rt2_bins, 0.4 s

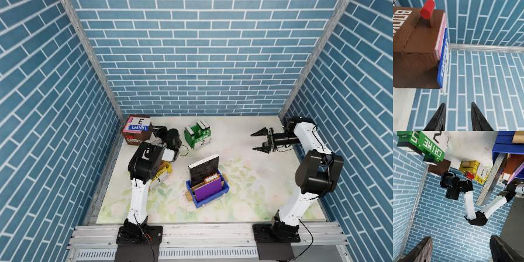R 341 -224 255, 12 93 -35, -94 0 -34, 64. L 503 298 166, 60 80 2, -7 2 100, 30. Camera -130 60 895, 65 -1 -76, -1 -100 1

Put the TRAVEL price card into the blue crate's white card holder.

0 128 128 128 128 128 128 77 128 128 127 129 129 128 173
